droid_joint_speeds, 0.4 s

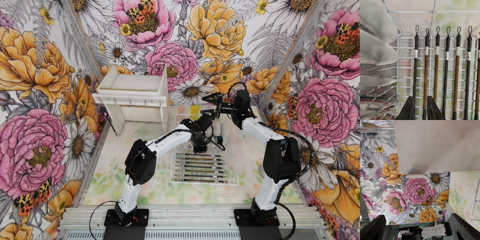R joints 10 107 83 20 -69 88, 443 -62 320, 19 98 -3, -3 -2 -100, 87. L joints -48 118 105 -57 13 42, 295 -75 135, 6 -40 -92, -100 1 -7, 18. Camera -128 59 873, 65 0 -76, 0 -100 0

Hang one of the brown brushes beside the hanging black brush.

[0.05, 0.05, 0.04, 0.03, 0.02, 0.06, 0.07, -0.05, 0.13, 0.18, -0.10, -0.06, -0.02, 0.81]
